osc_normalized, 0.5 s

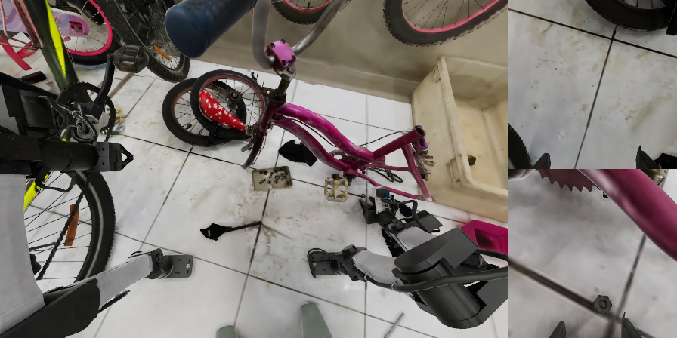R 222 -472 24, 80 3 -60, 17 -97 17, 37. L 276 351 308, 46 -2 -89, -2 -100 1, 58. Camera 50 -2 715, 42 -2 -91, -2 -100 1

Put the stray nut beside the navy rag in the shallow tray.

[0.055, -0.001, -0.071, 0.063, 0.031, 0.044, 0.21, 0.000, 0.000, 0.000, 0.000, 0.000, 0.000, -0.27]
